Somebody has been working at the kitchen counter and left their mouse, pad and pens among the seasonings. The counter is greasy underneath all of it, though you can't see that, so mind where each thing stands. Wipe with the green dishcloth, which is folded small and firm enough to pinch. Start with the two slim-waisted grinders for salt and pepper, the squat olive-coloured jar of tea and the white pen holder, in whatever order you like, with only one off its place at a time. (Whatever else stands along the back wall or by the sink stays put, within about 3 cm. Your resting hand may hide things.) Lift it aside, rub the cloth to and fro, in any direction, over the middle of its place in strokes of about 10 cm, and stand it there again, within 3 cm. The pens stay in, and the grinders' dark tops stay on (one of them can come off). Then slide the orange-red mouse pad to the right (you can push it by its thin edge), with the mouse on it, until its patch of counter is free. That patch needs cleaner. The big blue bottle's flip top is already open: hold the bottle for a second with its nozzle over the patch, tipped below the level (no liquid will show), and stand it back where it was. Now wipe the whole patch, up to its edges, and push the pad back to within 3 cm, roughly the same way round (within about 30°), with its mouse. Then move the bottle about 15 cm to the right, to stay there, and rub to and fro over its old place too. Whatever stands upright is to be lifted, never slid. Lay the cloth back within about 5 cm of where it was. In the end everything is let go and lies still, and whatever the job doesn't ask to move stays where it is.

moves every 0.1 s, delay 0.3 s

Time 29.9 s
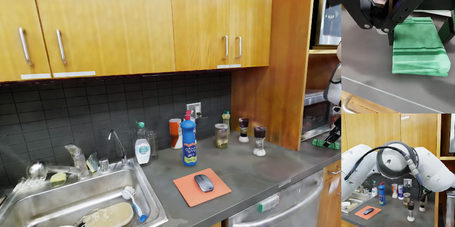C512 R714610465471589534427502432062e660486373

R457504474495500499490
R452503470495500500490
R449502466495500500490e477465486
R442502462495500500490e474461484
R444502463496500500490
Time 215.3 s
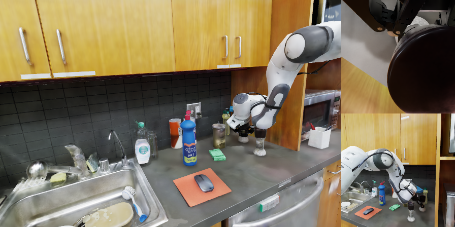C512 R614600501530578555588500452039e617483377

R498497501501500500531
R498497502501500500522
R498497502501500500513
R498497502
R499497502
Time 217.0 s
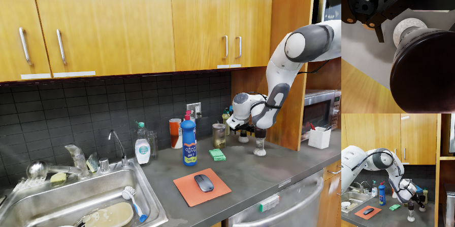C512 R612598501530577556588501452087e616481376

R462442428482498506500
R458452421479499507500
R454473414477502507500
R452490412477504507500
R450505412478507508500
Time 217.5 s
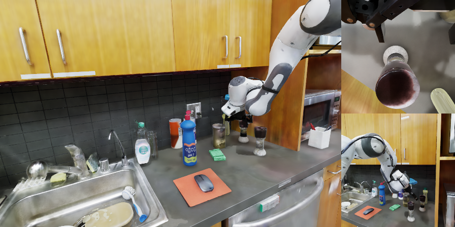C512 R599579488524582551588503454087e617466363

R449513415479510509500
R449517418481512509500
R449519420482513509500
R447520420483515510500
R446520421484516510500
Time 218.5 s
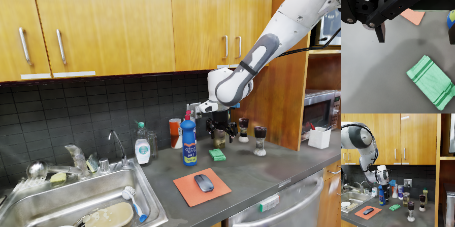C512 R556583435508599510572502431087e612456348

R437523432489517514500
R434525436489516515500
R431526439489516515500
R426525445490516515500
R422524450491516515500
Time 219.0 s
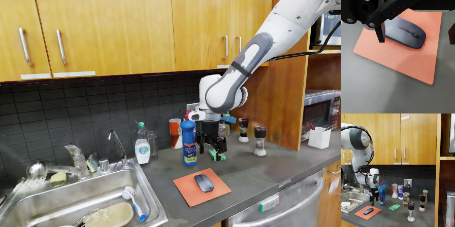C512 R533591409494600497556501417087e607456347

R422521460492514513500
R423519468492512512500
R436517481493510510500
R449517490494507508500
R468521498495505506500
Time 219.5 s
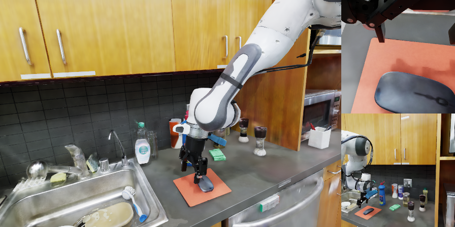C512 R508599390477597491541502409087e599462351

R480524502496504504500
R487519503497503503500
R490512503498502502500
R491505503
R492501503
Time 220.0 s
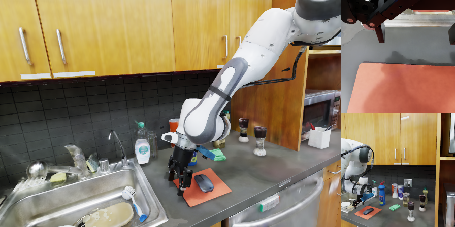C512 R495606386470595489535501406087e593469356

R493500502
R494500502
R495501501
R496502501
R498502501
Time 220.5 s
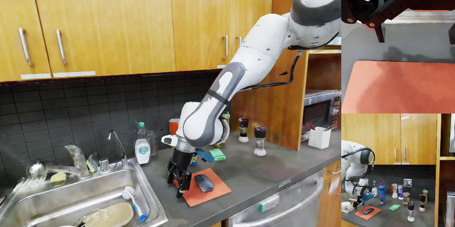C512 R494608386469594489534500406087e592471357

hold
hold
hold
hold
hold
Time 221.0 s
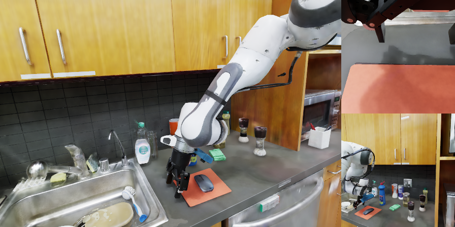C512 R492608387468594488533500406087e591472358

hold
R500502499
R499505499
R499505499
R498508499
R498509500
R498510500
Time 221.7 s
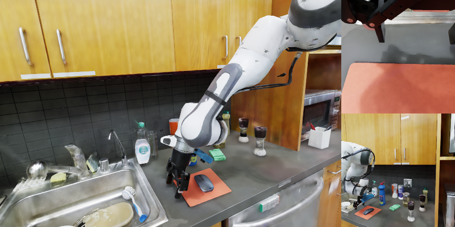C512 R492609387468594488534500406087e591472358

R498510501
R497510501
R497510501
R498510501
R498510501
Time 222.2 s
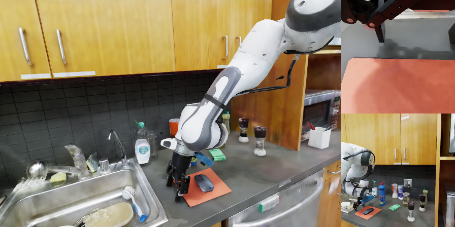C512 R492611386468594488534499406087e590474359

R499508500
R499508500
R500508500
R500508500
R500508500
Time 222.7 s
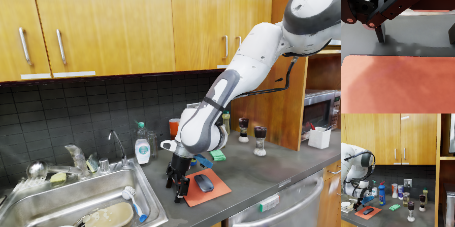C512 R492613386468594488533500406087e589475359

R500508500
R500508500
R500500500
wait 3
R505500501
R509500502499500499500
R516500505
R522499507
R528498509
R533499507498500498500
R536500505497499498500
R538498503497499498500
R540497502497499498500
R541498500498500498500
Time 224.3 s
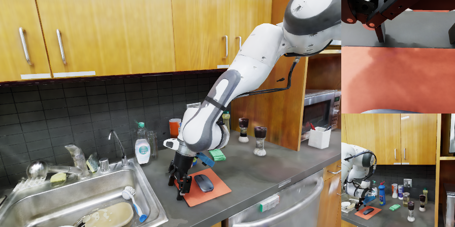C512 R495613390467594489533501406087e591475361

R541499499498500498500
R541499498498500498500
R540498498498500498500
R541497499498500498500
R541497499498500498500
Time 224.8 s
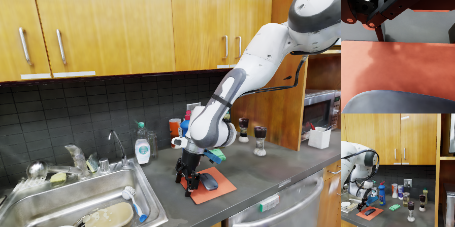C512 R503613394467594488534500406087e596473363

R541496499498500498500
R540495499498500498500
R540493499498500498500
R539494499498500498500
R540491498498500498500e524483493
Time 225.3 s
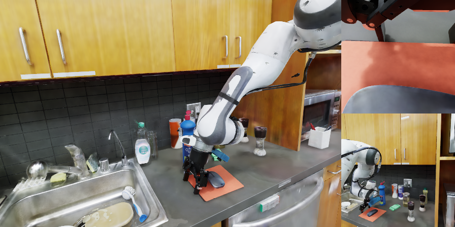C512 R511613396467594488535501406087e601471364

R545491500498500498500
R545490501498500498500
R540490500498500498500
R536491499498500498500
R534492498
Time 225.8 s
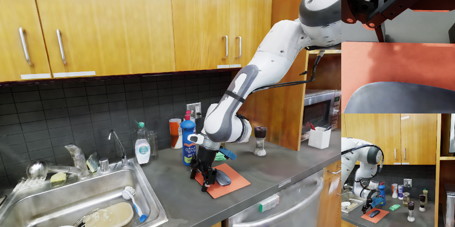C512 R520613399467594488534500406087e607470364

R533491498
R534491499
R534492499
R535493500
R534494499
